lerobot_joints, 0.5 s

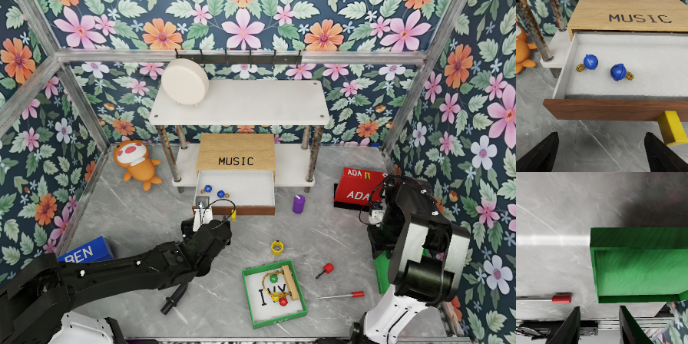R joints -20 100 71 -74 4 -20, 239 -406 81, -23 -1 -97, 1 -100 0, 37. L joints -54 83 43 -1 -46 -33, 310 86 149, 89 0 -46, 0 -100 1, 82. Camera -130 -44 883, 64 -1 -76, 0 -100 1
{"right_j1.pos": -19.5, "right_j2.pos": 99.7, "right_j3.pos": 71.3, "right_j4.pos": -73.6, "right_j5.pos": 4.1, "right_j6.pos": -19.9, "right_grip.pos": 39, "left_j1.pos": -53.6, "left_j2.pos": 82.6, "left_j3.pos": 42.8, "left_j4.pos": -1.0, "left_j5.pos": -45.7, "left_j6.pos": -33.0, "left_grip.pos": 87}

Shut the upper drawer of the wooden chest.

{"right_j1.pos": -19.5, "right_j2.pos": 99.7, "right_j3.pos": 71.3, "right_j4.pos": -73.6, "right_j5.pos": 4.1, "right_j6.pos": -19.9, "right_grip.pos": 40, "left_j1.pos": -53.6, "left_j2.pos": 83.0, "left_j3.pos": 42.8, "left_j4.pos": -0.9, "left_j5.pos": -45.7, "left_j6.pos": -33.0, "left_grip.pos": 86}
